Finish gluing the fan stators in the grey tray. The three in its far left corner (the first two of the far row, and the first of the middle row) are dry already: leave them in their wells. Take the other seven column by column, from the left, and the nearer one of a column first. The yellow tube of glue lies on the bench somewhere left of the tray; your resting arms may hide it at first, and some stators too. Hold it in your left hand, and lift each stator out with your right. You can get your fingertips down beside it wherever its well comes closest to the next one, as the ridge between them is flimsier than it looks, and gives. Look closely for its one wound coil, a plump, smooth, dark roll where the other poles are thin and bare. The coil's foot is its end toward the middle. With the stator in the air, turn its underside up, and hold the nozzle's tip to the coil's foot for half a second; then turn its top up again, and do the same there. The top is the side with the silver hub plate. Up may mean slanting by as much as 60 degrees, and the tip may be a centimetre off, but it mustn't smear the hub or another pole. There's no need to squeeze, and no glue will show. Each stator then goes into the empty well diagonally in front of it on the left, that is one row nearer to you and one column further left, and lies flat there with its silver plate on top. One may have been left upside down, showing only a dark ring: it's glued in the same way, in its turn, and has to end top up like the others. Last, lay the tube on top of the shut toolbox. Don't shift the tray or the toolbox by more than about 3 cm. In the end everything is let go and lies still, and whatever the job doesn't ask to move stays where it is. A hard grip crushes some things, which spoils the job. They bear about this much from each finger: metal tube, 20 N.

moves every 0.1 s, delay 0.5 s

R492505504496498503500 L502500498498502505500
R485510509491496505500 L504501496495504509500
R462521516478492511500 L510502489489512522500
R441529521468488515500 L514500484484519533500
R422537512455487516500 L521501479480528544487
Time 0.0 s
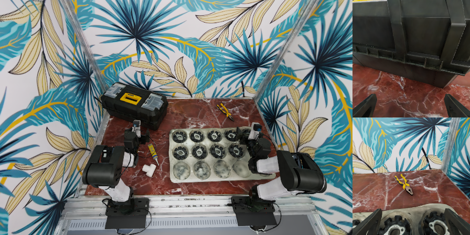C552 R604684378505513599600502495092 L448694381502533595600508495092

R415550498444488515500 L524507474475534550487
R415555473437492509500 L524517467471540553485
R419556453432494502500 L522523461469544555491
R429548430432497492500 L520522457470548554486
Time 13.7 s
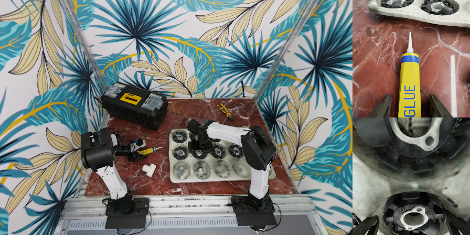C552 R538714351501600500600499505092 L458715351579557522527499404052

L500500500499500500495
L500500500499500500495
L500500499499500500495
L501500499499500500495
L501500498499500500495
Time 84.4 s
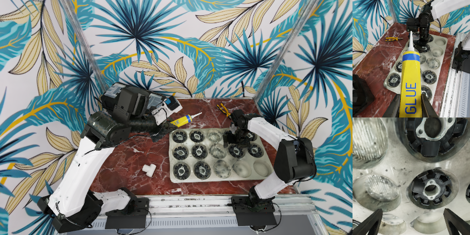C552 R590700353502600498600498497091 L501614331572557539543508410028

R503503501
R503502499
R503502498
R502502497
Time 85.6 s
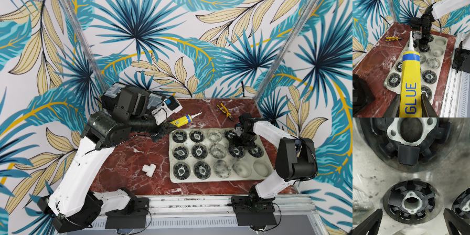C552 R594706354501600501600499504091 L501614331572558539543508410028

R500520499
R500521503
R499513506
R499506509504500500500
R499501508503500500500
R500500506
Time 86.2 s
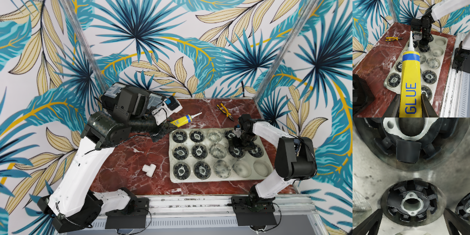C552 R594710352501600497600499505091 L501614331572558539543508410028

R500500505
R500499505
R500499504
R500499503
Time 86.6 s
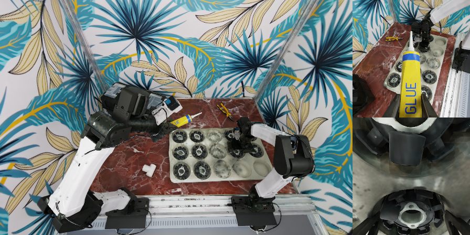C552 R594714352501600498600499504091 L501614331572558539543508410028

R500499502
R500499502
hold
hold
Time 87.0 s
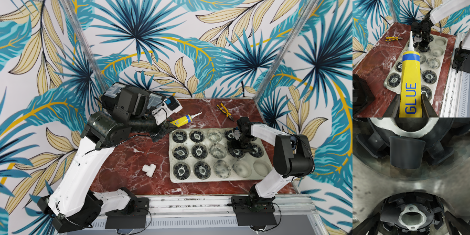C552 R594714353501600498600499504091 L501614331572558539543508410028

R500499501500500500475
R500499501500500500475
R500488501500500499485
R500476501500500499484
R499455502502500500484
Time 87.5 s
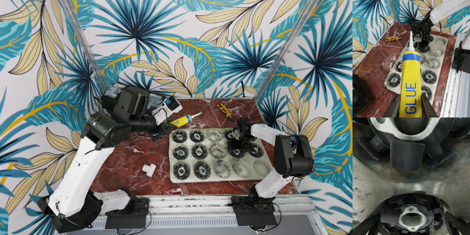C552 R594714353501600499600499504091 L501614331572558539543508410028

R499438502504501500490
R490441507514504503490
R481452510523507506490
R464461515535511514490
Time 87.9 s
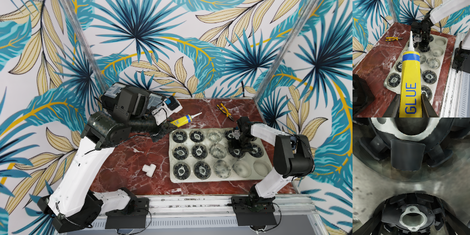C552 R594713353501600499600499504082 L501614331572558539543508410028

R451463524545514522490
R442450531553514532490
R438433538559514540490
R437415534559510549490
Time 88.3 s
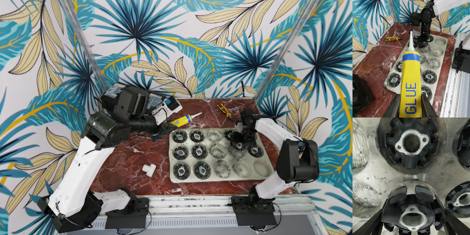C552 R593698358500600508600500503082 L501614331572558539543508410028

R436401526558506555490
R440388510556499561490 L501501500
R443377495555493565490 L502501501
R452369475552486568490 L509504503498501501500
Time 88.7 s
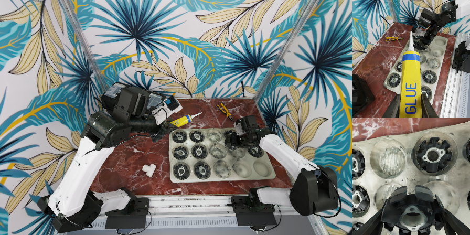C552 R580691357486589542599517497082 L501614331572558539543508410028

R459361457552480571490 L515505505496502503500
R471363440550475570490 L525509507494503504500
R482365425549470570490 L530510509493503505500
R493379426544472561490 L529510505493504505500
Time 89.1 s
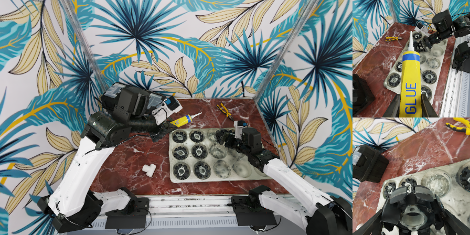C552 R562676359457549576581558509082 L501614331572558539543508410028

R501394429539475553490 L526508503493504505500
R508413439533480542490 L521505494495505504500
R513429451527486532490 L518503486496506503500
R516444464521493522490 L512501482497506502500
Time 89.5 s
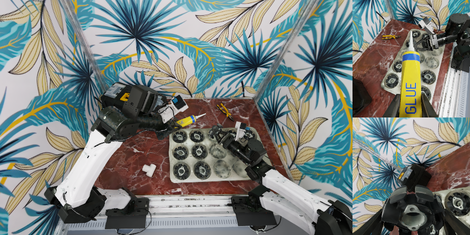C552 R549654353435495576540583540082 L508618334571562533540504408028

R515458473516496516490 L508498483498505502500
R512469479512498511490 L504498490499503501500
R510475482510498509490 L501499493
R509479484509498508490 L499500496
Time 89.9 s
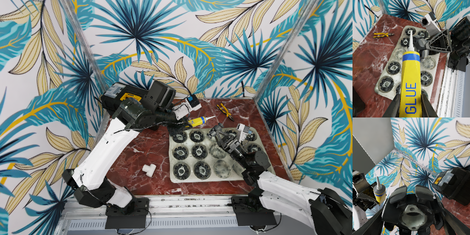C552 R545638342431459559503580560082 L517621335570567526534501406028

R508481486508499507490 L499500497
R506486489506499505490 L499501497
R504491493504500503490 L499500497
R502495497 L499500497
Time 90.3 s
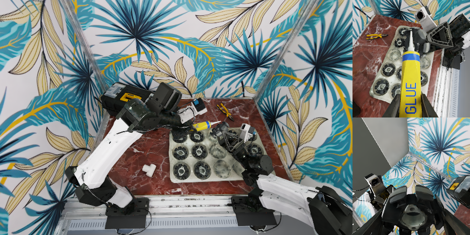C552 R547632339433449555496576565082 L519620331571567523530500405028

L500500498
R499503502
R499503503
R499503502
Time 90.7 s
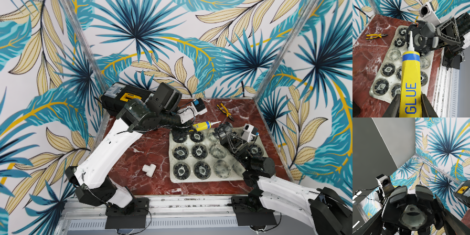C552 R549627336436442550491571570082 L519621331570567522530500405028

R499503502
R499503502
R499502502
R499502502
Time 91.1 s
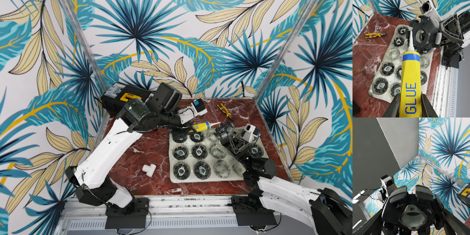C552 R549626335436441549490570571082 L519621331570568522530500405028

R499502502
R500501502
hold
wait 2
L503500495500502500500
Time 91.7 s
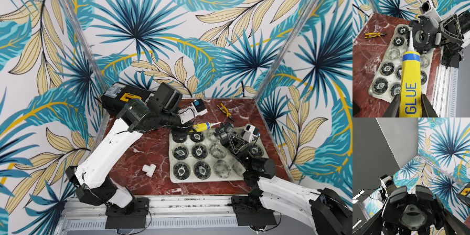C552 R548627335436442550490571570082 L519621331570568522530500405028

L505500491500503500500
L507501488500504501500
L507502488500504501500
L504501493
L502502497
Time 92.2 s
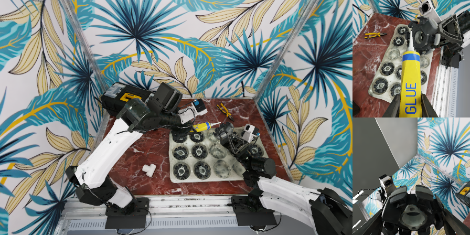C552 R548627335436442550490571570082 L519621330570568521530499404028

hold
L499502501
L499502501
hold
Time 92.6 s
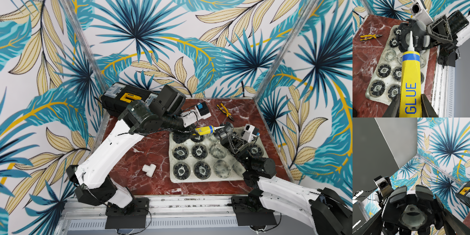C552 R548627335436442550491571570082 L522621326571568518525500403028

L499502500
L500502501
hold
L490501502
L480501504
R498503504495501497490 L466502502496498498500
R496507509490502494490 L456503499493496495500
R493519521477504484490 L468507485484491489500
R490530533465507475490 L487509473476486482500
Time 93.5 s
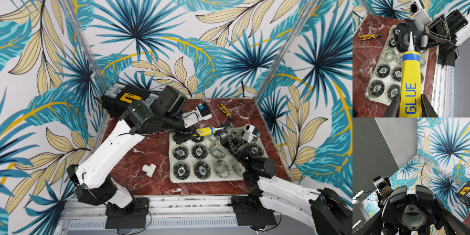C552 R548627335436442550491571570082 L522621326571569518525500403028

R489550541452510465490 L508513467468480477500
R489573545442512456490 L519511470464474473500
R494592541435512448490 L525508473462469470500
R502602532430512442490 L525504478461465469500
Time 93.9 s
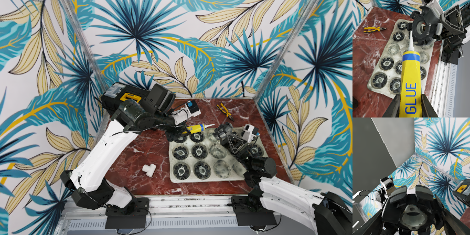C552 R548628336433448554494575566082 L510624330569569521535493407028

R513599517430510438490 L524502482460461469500
R523593502432508436490 L523501487460459469500
R533584487433505435490 L523504490459458468500
R542574475435502435490 L522506494459457468500
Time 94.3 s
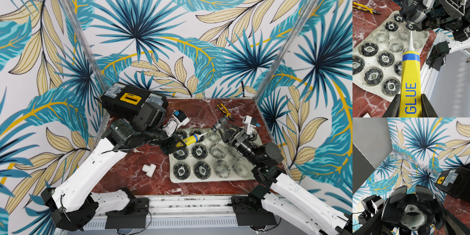C552 R545632347430489570521591536082 L511634318576563514549457425028

R546558467443499443490 L522510504464462469500
R547545461451497450490 L523512513469468470500
R542528459465497465490 L523512525480478474500
R534513464477498476490 L524509529489487477500
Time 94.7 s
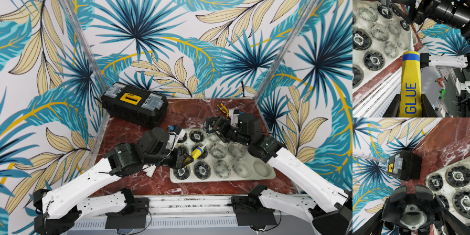C552 R543653357450563559567572481082 L518641306584552517554423466028

R526503472487499485490 L526498530496493482500
R519500481492500490490 L526491529499497485500
R514501486494500492490 L522483519501499488500
R512502489495500493490 L516481512502500490500
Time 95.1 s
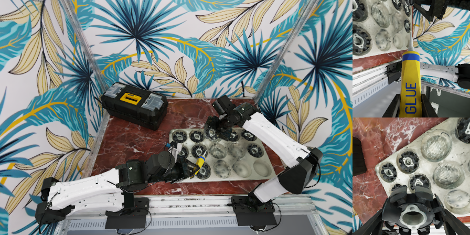C552 R550668355488597519590519460082 L524653305586544527543410509028

R511501490496500494490 L510479505503501492500
R509502491496500495490 L506478504503501492500
R507502493497500496490 L504479504503500493500
R504501496498500498490 L503482503502500494500
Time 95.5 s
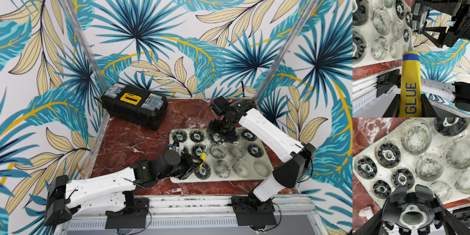C552 R554668351495599513591510460082 L530658314586539533535408517028

R501501498 L503483503502500494500
L503484503502500494500
L502486502502500495500
L501490501502500497500
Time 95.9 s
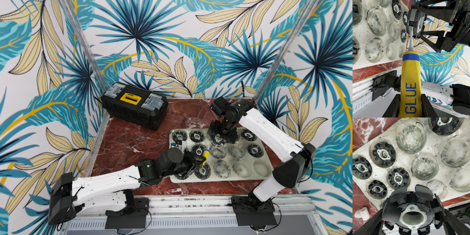C552 R556668349499600510591505459082 L532658315587536533533407517028

L500494500
L500497500
hold
hold
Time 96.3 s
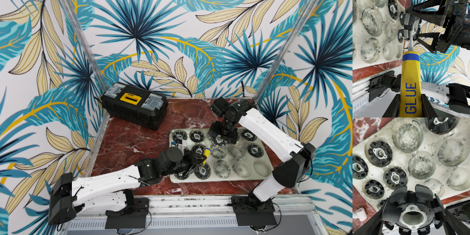C552 R557669348500600509591503459082 L533655316588533533530406516028

hold
L503500504
L508499508500499501500
L517499519499498502500
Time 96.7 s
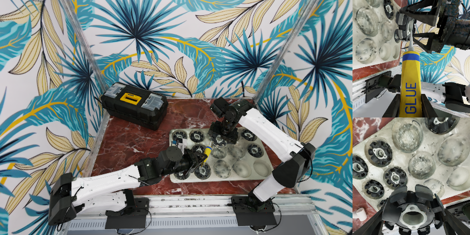C552 R557669348500600509591503459082 L533653316589531533528405515028

L526500526499496504500
L525503525499497504500
L519504519499497504500
L509505511499498503500
L504505505
L501507502
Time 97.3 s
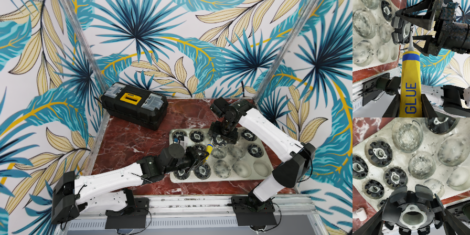C552 R557669348500600509591503459082 L537652321588532535528405516028

L500509502
L500509502
L501509502
L500508501
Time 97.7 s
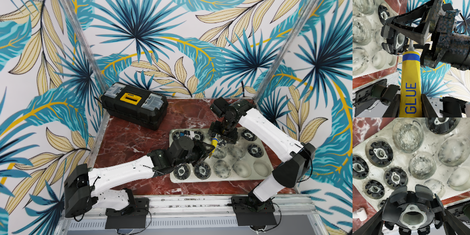C552 R557669348500600509591504459082 L542651325587533537529406517028

L500507501
L499504500
L499502500
hold
hold
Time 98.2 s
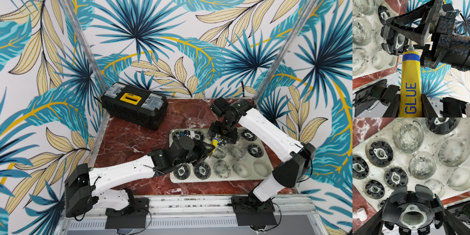C552 R557669348500600509591504459082 L542652326587534537530406517028

hold
hold
hold
L501502501
